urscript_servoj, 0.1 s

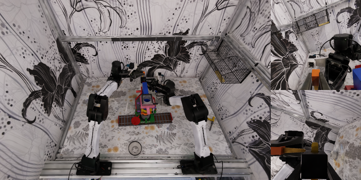R joints 18 133 81 65 -45 82, 521 -14 211, 44 88 16, 32 1 -95, 40. L joints -12 136 115 25 73 14, 526 8 291, 6 -100 -1, -95 -5 -32, 12. Camera -129 58 897, 64 0 -77, -1 -100 -1
servoj([0.3142, 2.3268, 1.4134, 1.1322, -0.7827, 1.4256]) # right
rq_move(143) # right
servoj([-0.2118, 2.3795, 2.0111, 0.4370, 1.2707, 0.2364]) # left
rq_move(220) # left

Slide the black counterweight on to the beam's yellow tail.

rq_move(255) # right
servoj([-0.2133, 2.3884, 2.0125, 0.4544, 1.2592, 0.2371]) # left
rq_move(255) # left
